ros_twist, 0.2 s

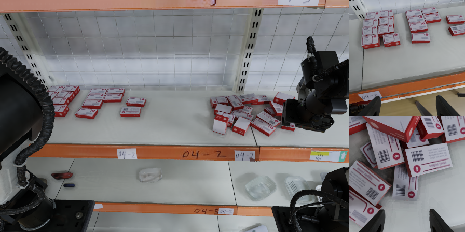R 268 -326 42, 45 -10 -89, -24 -97 -1, 55. L 165 415 137, 74 -14 -65, -17 -99 1, 68. Camera -178 -6 473, 74 5 -67, 4 -100 -3

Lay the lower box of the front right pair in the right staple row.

right_twist: {linear: {x: -0.002, y: -0.008, z: -0.058}, angular: {x: 0.00, y: 0.07, z: -0.05}}
right_gripper: {position: 0.056}
left_twist: {linear: {x: 0.000, y: 0.000, z: 0.000}, angular: {x: 0.00, y: 0.00, z: 0.00}}
left_gripper: {position: 0.069}
